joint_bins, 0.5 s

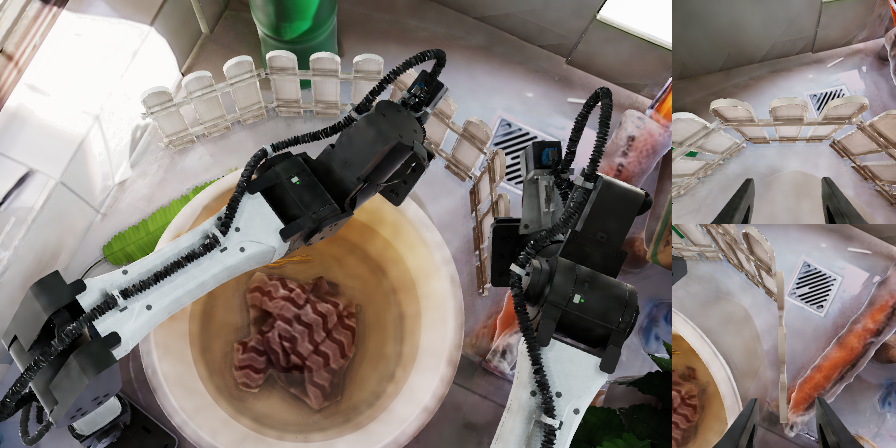R joints 14 120 129 -73 -10 -21, 469 -76 229, 37 27 -89, 60 -80 1, 41. L joints -17 105 88 -26 -10 -8, 501 97 201, 74 -5 -67, -7 -100 -1, 48. Camera 198 -18 1016, 19 14 -97, 59 -81 0

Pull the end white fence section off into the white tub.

128 131 133 125 128 128 109 128 128 127 129 127 127 127
